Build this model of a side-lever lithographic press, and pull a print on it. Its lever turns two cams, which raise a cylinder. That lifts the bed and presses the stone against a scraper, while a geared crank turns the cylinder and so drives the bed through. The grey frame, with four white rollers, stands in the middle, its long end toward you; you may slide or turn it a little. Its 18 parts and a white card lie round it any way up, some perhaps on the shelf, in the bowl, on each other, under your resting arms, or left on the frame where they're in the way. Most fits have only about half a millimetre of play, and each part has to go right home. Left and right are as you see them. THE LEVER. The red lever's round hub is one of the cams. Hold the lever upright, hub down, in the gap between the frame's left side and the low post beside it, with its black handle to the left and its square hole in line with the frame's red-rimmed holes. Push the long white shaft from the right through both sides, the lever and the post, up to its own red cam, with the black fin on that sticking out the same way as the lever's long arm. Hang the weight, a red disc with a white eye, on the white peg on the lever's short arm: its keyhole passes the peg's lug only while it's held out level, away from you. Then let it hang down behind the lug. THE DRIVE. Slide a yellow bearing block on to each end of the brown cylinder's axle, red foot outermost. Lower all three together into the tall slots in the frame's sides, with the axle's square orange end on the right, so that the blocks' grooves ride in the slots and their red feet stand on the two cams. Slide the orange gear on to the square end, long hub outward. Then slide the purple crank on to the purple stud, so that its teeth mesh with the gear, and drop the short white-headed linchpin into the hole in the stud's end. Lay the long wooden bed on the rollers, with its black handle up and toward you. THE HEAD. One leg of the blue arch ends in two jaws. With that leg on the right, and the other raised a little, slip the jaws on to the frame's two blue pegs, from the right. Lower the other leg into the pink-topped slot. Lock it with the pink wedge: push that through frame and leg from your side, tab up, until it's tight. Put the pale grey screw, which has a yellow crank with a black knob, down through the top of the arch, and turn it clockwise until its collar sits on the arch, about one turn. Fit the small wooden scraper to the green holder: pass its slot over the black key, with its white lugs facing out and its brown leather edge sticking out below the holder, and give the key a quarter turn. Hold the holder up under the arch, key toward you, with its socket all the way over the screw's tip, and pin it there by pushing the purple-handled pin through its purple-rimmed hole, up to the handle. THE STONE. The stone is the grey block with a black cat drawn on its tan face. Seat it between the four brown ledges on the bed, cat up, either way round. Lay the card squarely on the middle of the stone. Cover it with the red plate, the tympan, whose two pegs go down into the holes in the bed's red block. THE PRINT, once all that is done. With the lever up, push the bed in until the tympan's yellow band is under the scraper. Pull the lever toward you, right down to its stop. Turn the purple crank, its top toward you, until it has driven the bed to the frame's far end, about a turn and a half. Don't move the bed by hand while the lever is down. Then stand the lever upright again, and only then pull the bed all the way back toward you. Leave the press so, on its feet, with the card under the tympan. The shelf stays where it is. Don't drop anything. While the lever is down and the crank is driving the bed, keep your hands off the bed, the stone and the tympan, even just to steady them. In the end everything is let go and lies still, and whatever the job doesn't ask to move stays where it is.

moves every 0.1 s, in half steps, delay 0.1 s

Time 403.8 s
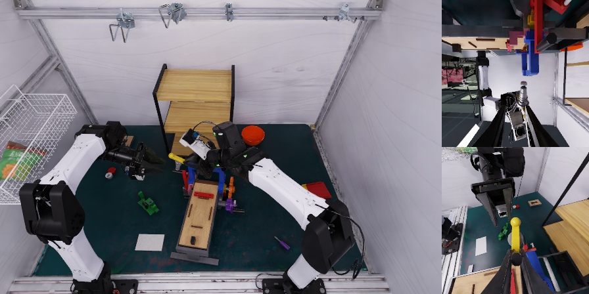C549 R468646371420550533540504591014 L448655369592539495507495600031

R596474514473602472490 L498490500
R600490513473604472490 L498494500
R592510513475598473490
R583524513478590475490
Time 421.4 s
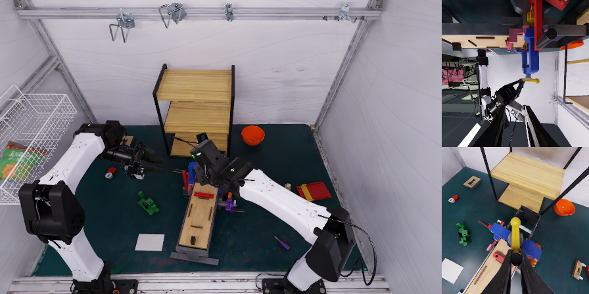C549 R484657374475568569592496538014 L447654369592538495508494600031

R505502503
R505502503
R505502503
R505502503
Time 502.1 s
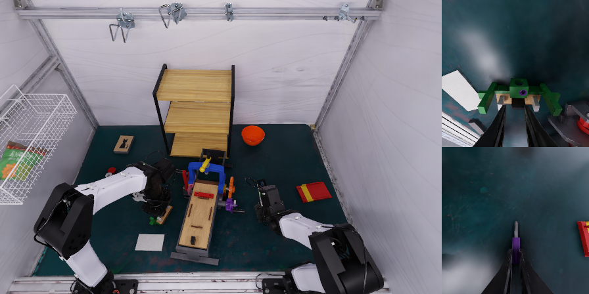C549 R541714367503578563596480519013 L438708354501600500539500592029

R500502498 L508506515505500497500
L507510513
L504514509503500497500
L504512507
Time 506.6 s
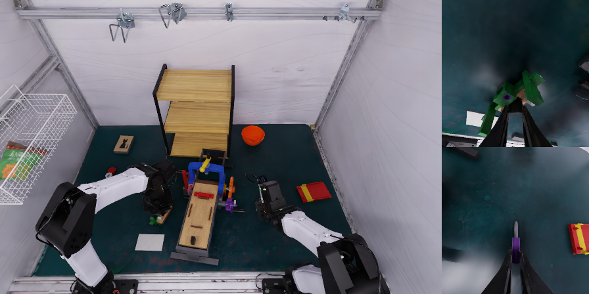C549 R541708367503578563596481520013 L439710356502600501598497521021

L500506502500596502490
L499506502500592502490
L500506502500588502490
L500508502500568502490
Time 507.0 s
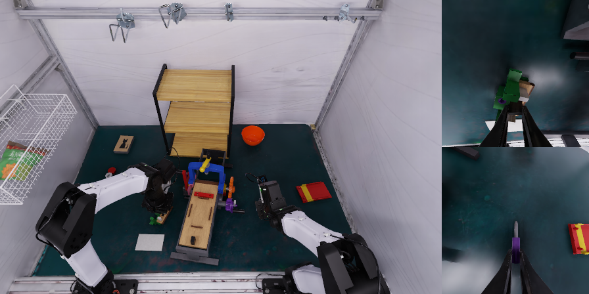C549 R541708367503578563596481520013 L439710356502600500596498473021

L500508502500550502490
L500508502500532500490
L499508502500520500490
L499508502500512500490
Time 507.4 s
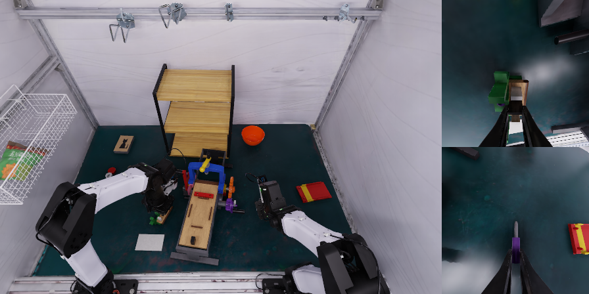C549 R541708367503578563596481520013 L440710356503600500591497459021

L499508502500508502490
L499508502
L499508504
L499506502
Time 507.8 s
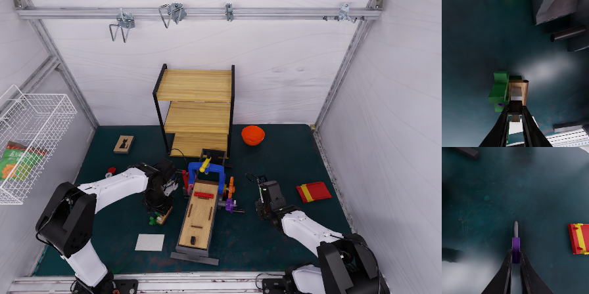C549 R541708367503578563596481520013 L440710356503600499590497457021

L497506503
L496506501
L496506501
L496506501
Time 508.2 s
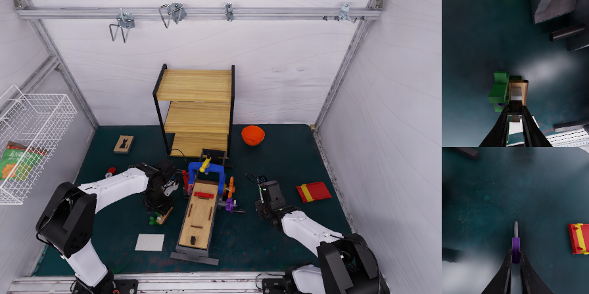C549 R541708367503578563596481520013 L440710356503600499590497456021

L496506501
L496506501
L498502500500500502514
L500500500500500500511
L500500500500500500509
hold
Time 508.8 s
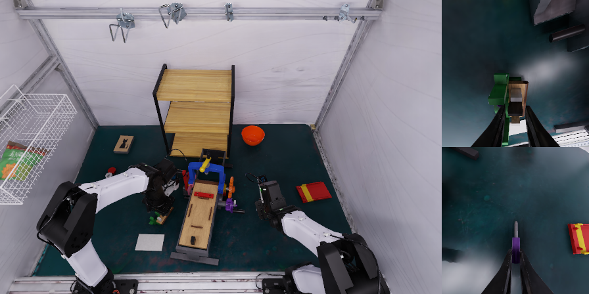C549 R541708367503578563596481520013 L440710356503600499590497456032

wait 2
L497490497500498500500
L496482493498498500500
L496470491
L494456491496498501500
L496444493
L500434500501494498500
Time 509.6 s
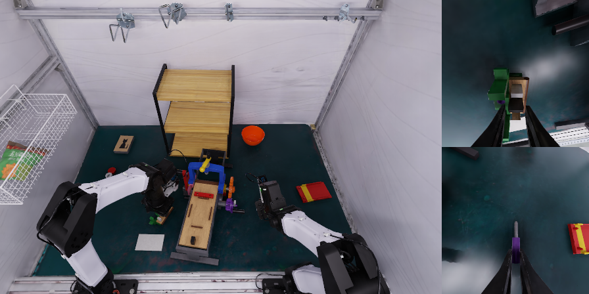C549 R541708367503578563596481520013 L439708355501600497590498455032

L498440499499488494500
L495444495496482493500
L493448497493476489500
L495450495493472489500
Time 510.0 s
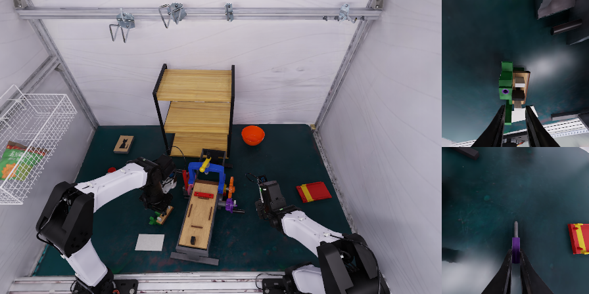C549 R541708367503578563596481520013 L437704355500600493592497460032

L497454495493470487500
L499456494491470488500
L497458488489466486500
L498458484484464485500
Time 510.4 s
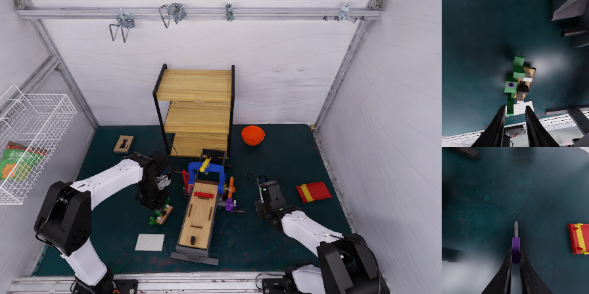C549 R541708367503578563596481520013 L435702355504599489596493473032

L494458477475450483500
L494454473467438481500
L489456472458420479500
L487460470449408477500
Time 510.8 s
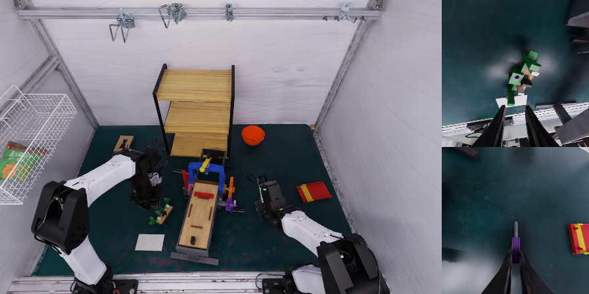C549 R541708367503578563596481520013 L431699354515597480599485501032

L487464472443402475500
L491464478441400475500
L495468487442402473500
L496470493442402473500
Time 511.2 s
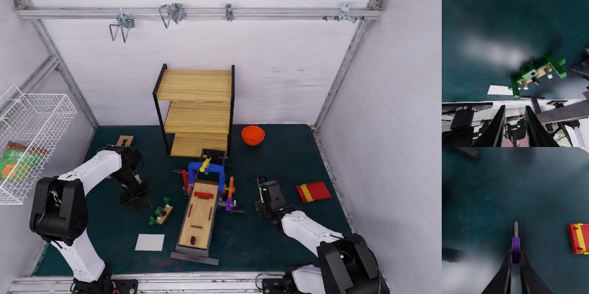C549 R541708367503578563596481520013 L425698352537588469584483552032

L497478497446412474500
L497488497447420476500
L503494493456438480500
L503494493463450482500
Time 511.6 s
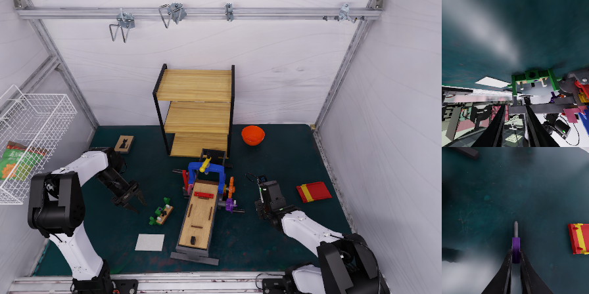C549 R541708367503578563596481520013 L421700352558575470552493585032

L514492490476470487500
L523494486486484491500
L523490486490492492500
L520486491492494494500
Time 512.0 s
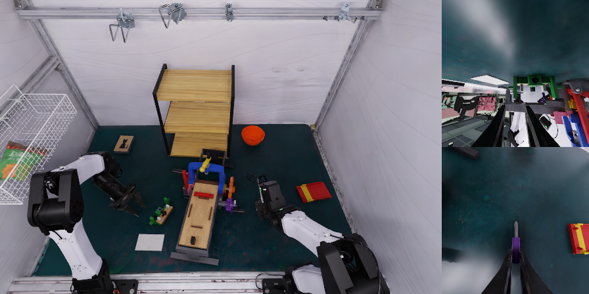C549 R541708367503578563596481520013 L421702351562573470546497589032

L516482496494494493500
L515482494494494493500
L515480494494494493500
L515480492494494493500
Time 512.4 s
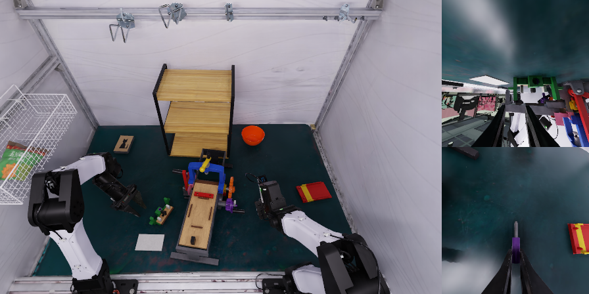C549 R541708367503578563596481520013 L422702351563572470545497589032

L513482493495494495500
L508484492495496497500
L504486493
L503490493
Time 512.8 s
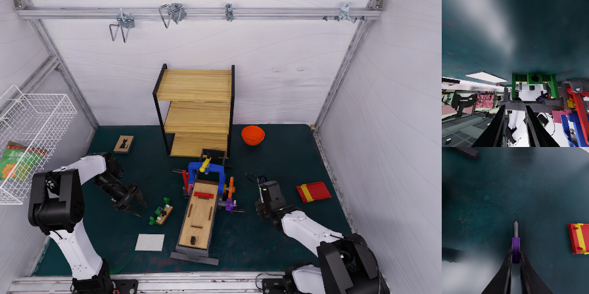C549 R541708367503578563596481520013 L423701351565570470543499590032

L499492496
L500494498
hold
hold
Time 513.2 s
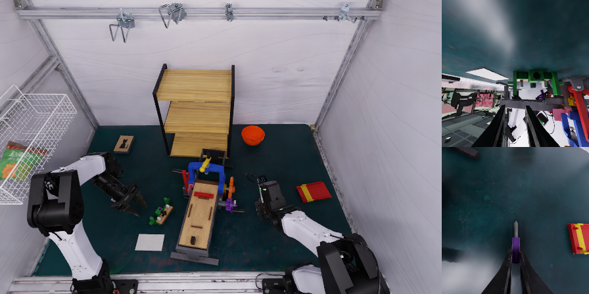C549 R541708367503578563596481520013 L423700350565570470543499590032

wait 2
L509514502502500500500
L521526503504498499500
L529536499
L531540501508498500500
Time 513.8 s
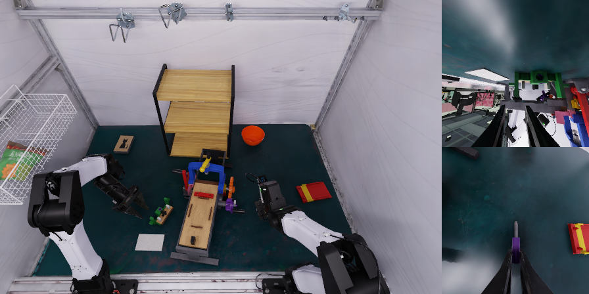C549 R541708367503578563596481520013 L426703348565569468544500590032

L529534499508498500500
L526530496506498501500
L515520505
L509514510506498499500
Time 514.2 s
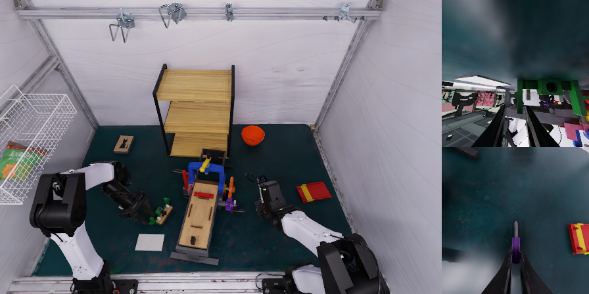C549 R541708367503578563596481520013 L430707345564569467544501590032

L502508516506498499500
L501506514506498499500
L501506512
L501504512
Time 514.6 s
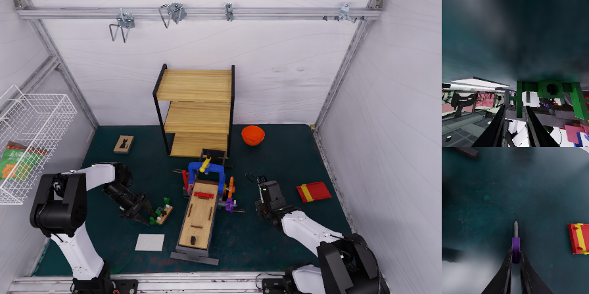C549 R541708367503578563596481520013 L430707346564570469544500590032

L500504510
L499504506
L499502504
hold
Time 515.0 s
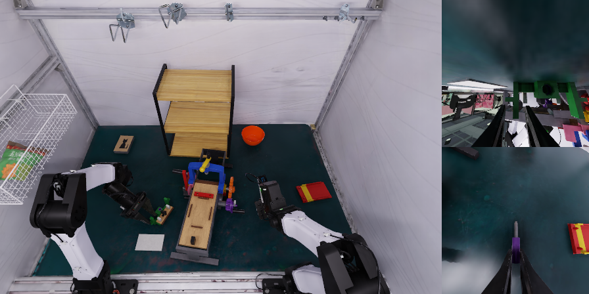C549 R541708367503578563596481520013 L431708347565570470544498590032

hold
hold
L500502500500500500468
L500502500500500500468
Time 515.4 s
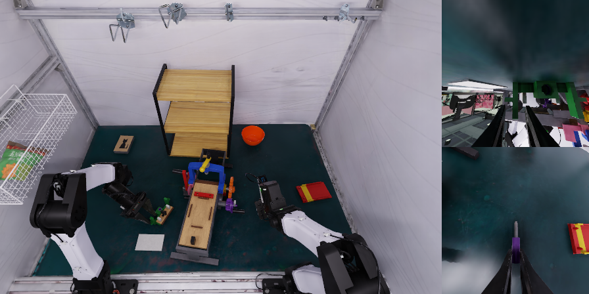C549 R541708367503578563596481520013 L431708347565570470544498590011

L500502500500500500489
L500500500500500500493
L500500500500500500493
L500502498500500500493
L499492496498500500493
L498484492496500501493
L502462483499504504493
L504442474502506510493
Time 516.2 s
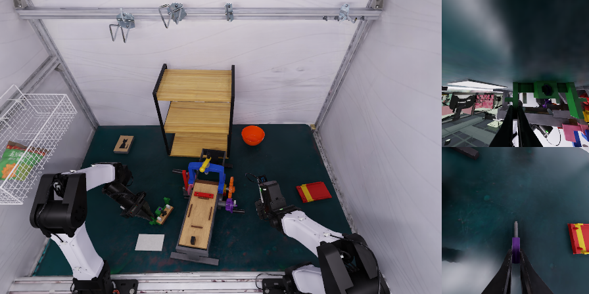C549 R541708367503578563596481520013 L431707346565570470543499590007

L510414456519514520493
L519396440536522529493
L527392432550530537493
L527404430555534542493
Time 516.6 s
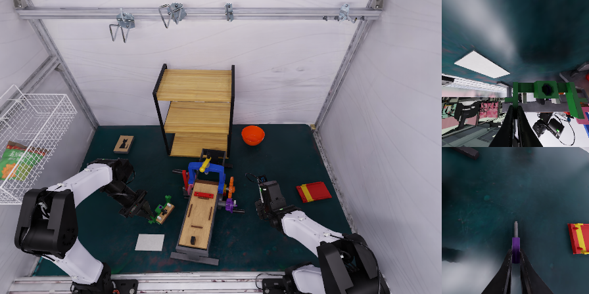C549 R541708367503578563596481520013 L435691340555581478554485583007

L523426449556532544493
L519436477558530544493
L526438512568532543493
L530434532578534543493
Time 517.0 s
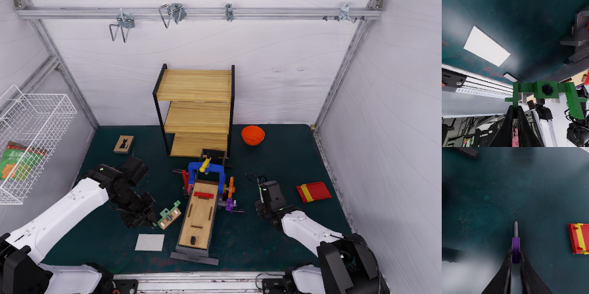C549 R541708367503578563596481520013 L443680331534594493576477561007

L539434550586538541493
L544432566591540538493
R501500498499502502490 L552436588595542535493
R501502498499506504490 L562440605596544533493
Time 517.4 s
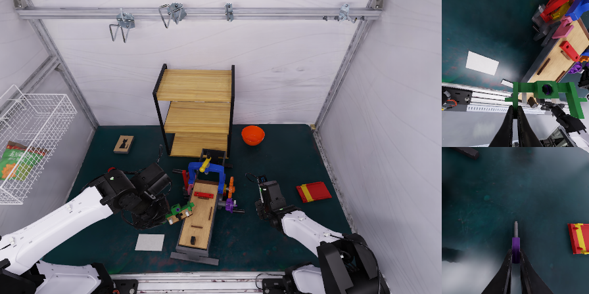C549 R541708367503578563596481520013 L452672333518596520593476528007

R480478494505514521490 L571452625596546531493
R461454493514522540490 L580452637597546528493
R438420490525528562490 L573464643588540524493
R422396490533532578490 L564476639579534520493
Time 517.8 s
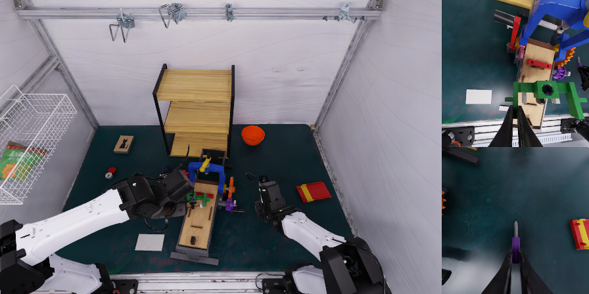C549 R537704366498575567599492511013 L463671347513586550599487496008

R415396487532530591490 L543494613561524516493
R416404483525526597490 L530500592548516511493
R418416483520522600490 L514498569534506506493
R415422481516516603490 L506498550525500500493
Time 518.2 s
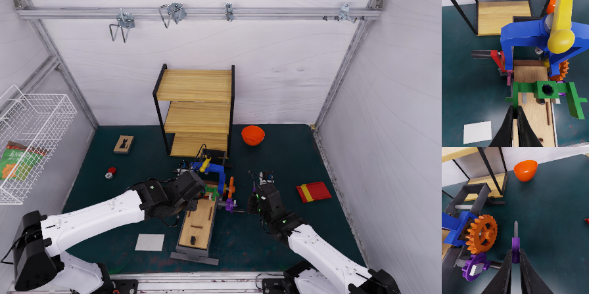C549 R524686364478556580594534502013 L468676358513578562598499482008

R415430481511510606490 L504488536520496497493
R415428481509504609490 L503482530518496498493
R415432481505500608490 L505476528518496496493
R417434479503494608490 L504474526518496496493
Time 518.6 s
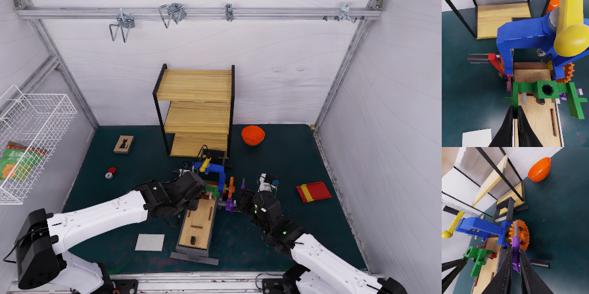C549 R512679361459538583568573500013 L468678359512577563598500481008

R425446479500492597490 L504476526518496496493
R435458478498490585490 L502476526516496496493
R450480481496490563490 L501478522514496497493
R463496482496490544490 L499484515510496498493
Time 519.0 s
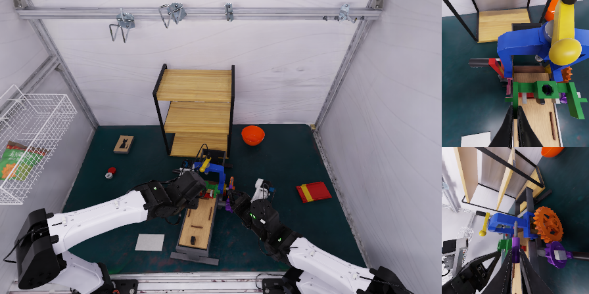C549 R502676358445521581534594498013 L468676361512574567598500482008

R476496487499492529490 L500488508506498499493
R485492489503494520490 L501494504
R489486490503494514490
R494490491504494509490
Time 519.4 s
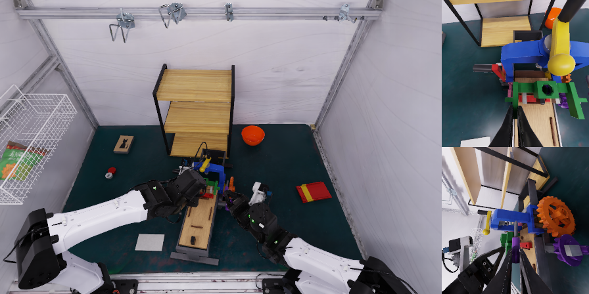C549 R500676358443518581527596497013 L468675362512572568599500483008

R494496491501494506490
R494496491503494505490
R496498493503496505490
R499498494
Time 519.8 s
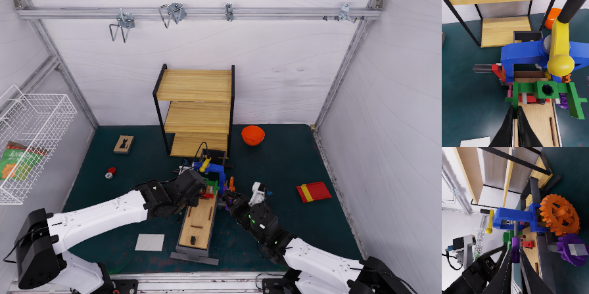C549 R500676357442516580525597498013 L468675362512572568599500483008

R497496497
R498496499
hold
hold
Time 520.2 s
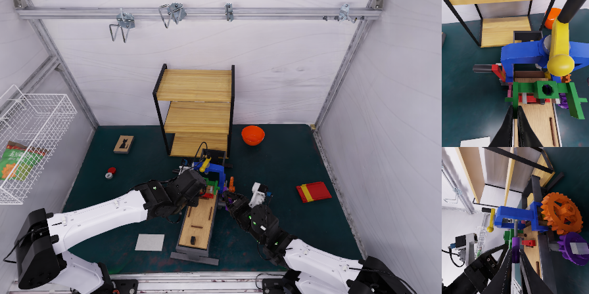C549 R499675357441515579524597500013 L468675362512572568599500483008

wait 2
L503504505503500497493
L507508511507498496493
L507516513507498496493
L505522513506498499493
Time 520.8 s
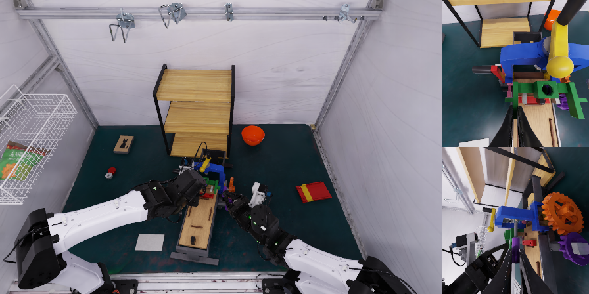C549 R499675357441515579524597500013 L469676363513571569599498483008

L504526516
L502530518
L501530520501500504493
L499528521
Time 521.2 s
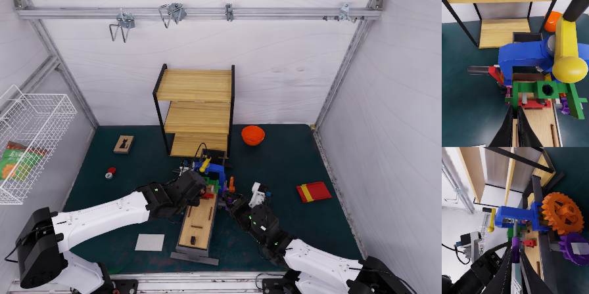C549 R499675357441515579524597500013 L468679365513570570599498484008

L502520516
L504516507
L506516501
L506516499
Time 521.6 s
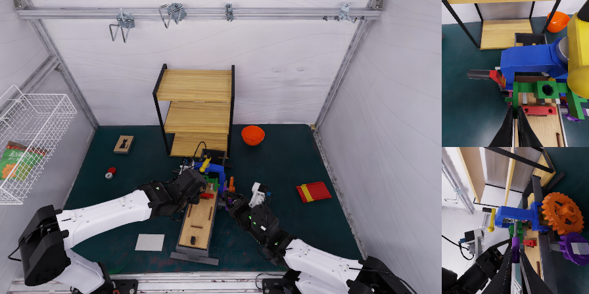C549 R499675357441515579524597500013 L468679367512570571599499484008

L504518499
L504518499
L504516499
L504508499
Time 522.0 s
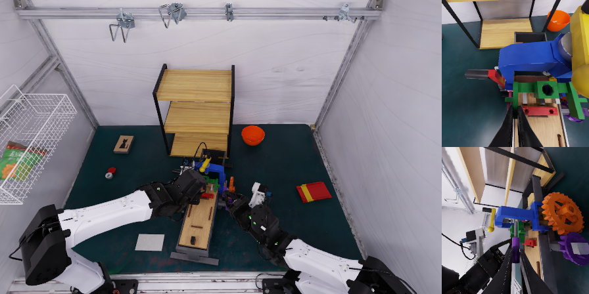C549 R499675357441515579524597500013 L468681367512570570599500484008

L504502499
hold
hold
hold
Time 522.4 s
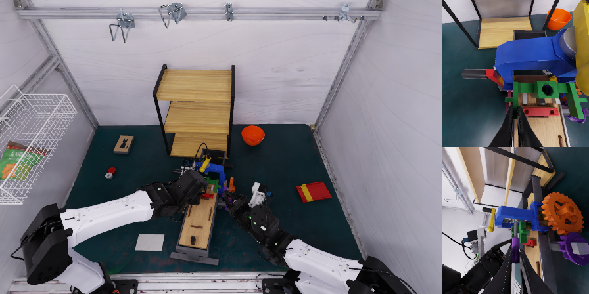C549 R499675357441515579524597500013 L469681367512570570599499483008

hold
L499502506499500502493
L501502512497500505493
L504502518
L504492524500500500493
L503492522
L503494522
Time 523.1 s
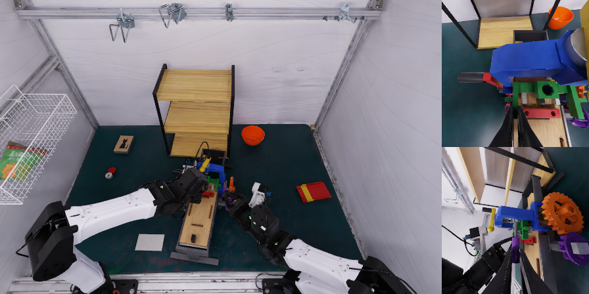C549 R499675357441515579524597500013 L469682369512571570599500483008

L504494524
L502494524500498500493
L502494518
L501492512
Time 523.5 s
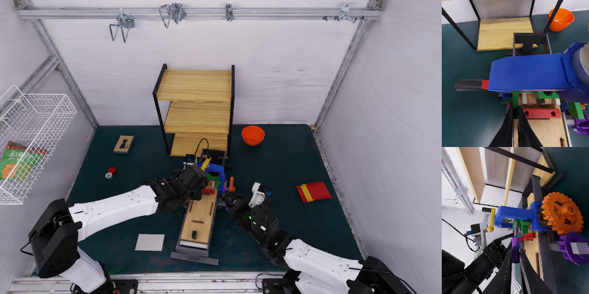C549 R499675356441515579524597500013 L470682373512571570599500484007

L499492506
L499492506
L499492504
L499492504
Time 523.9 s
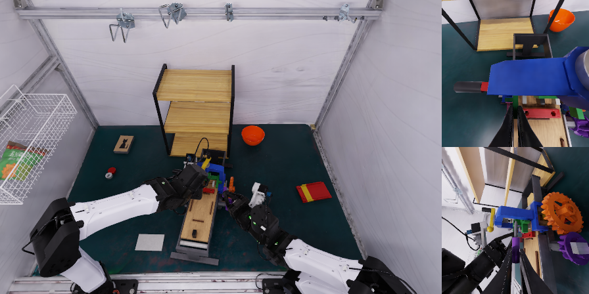C549 R499675356441515579524597500013 L470682373512570570599500484007

L499494504
L500494502
L500496502
hold
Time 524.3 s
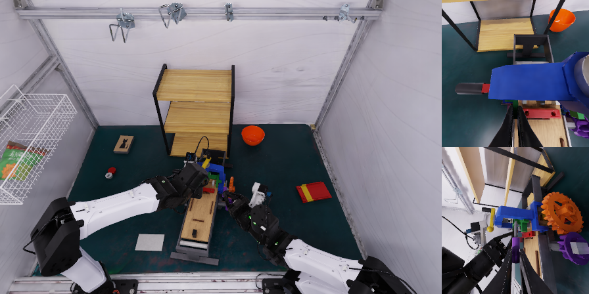C549 R499675356441515579524597500013 L470682373511571570599500484007

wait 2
L503496503
L503496505503502497493
L501494504
L498492500502502500493
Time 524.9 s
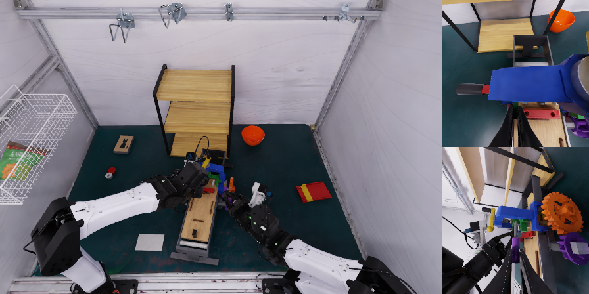C549 R499675356441515579524597500013 L470681374511571570599500484007

L498488500
L498484500
L500480500
L500476502
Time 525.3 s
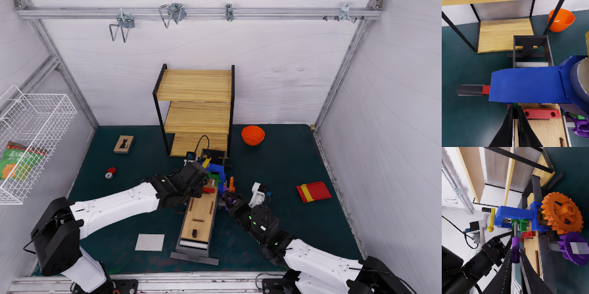C549 R499675356441515579524597500013 L470681374511571569599501483007

L500478502
L500482502
L500486502
L500488502
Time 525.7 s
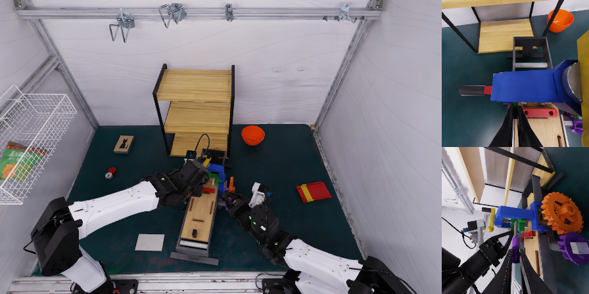C549 R499675356441515579524597500013 L470680374511571569599501483007

L500488502
L500488502
L500488502
L500488502
L500488502
L500488502
L500490502
L500494502
hold
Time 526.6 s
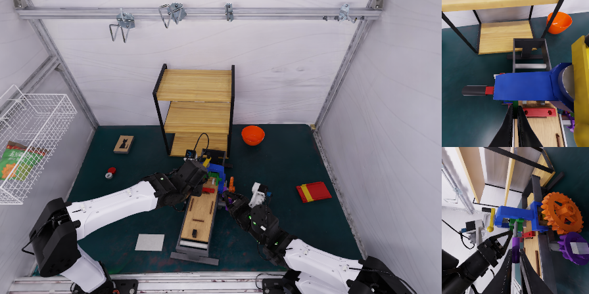C549 R499675356441515579524597500013 L470679374512571570599500483007

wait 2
L500496500
L502492500
L502486500501498498493
L502482500501498496493
L502478501503498493493
L502476501503498493493
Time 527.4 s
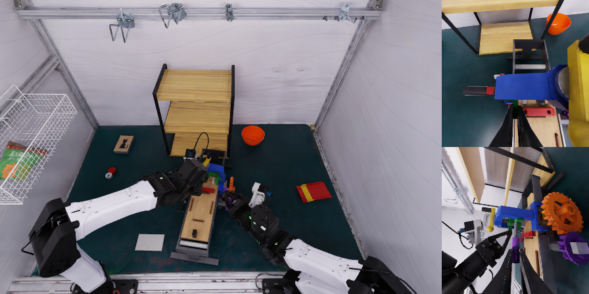C549 R499675356441515579524597500013 L470677374512570570599500483007

L502480501503498495493
L502486501
L502490501
L502492501
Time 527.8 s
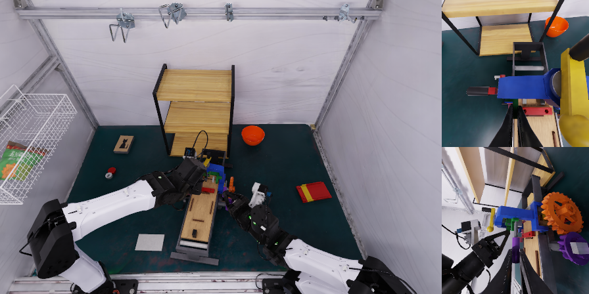C549 R499675356441515579524597500013 L470676374513570570599499483007

L502492501
L502492501
L502492501
L502492501
L502492501
L502494501
L502494501
L502494501
L502494501
L502494501
L502494501
R483494506500502502490 L500498502
R468490512503504503490 L500502500500500500493
